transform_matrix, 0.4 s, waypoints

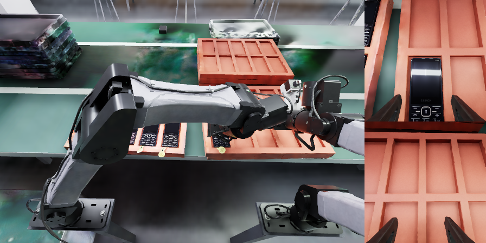R 293 -304 89, 71 2 -70, 3 -100 -1, 65. L 251 -116 89, 61 2 -79, 3 -100 -1, 66. Camera -98 8 544, 62 1 -78, 2 -100 0
right matrix: 0.703 0.028 0.711 0.293 0.014 -1.000 0.024 -0.304 0.711 -0.007 -0.703 0.089; gripper: 0.065
left matrix: 0.794 0.025 0.608 0.251 0.014 -1.000 0.023 -0.116 0.608 -0.010 -0.794 0.089; gripper: 0.066

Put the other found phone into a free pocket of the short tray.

right matrix: 0.700 0.022 0.714 0.293 0.017 -1.000 0.013 -0.304 0.714 0.003 -0.700 0.089
left matrix: 0.794 0.026 0.608 0.252 0.020 -1.000 0.015 -0.116 0.608 0.000 -0.794 0.064; gripper: 0.067
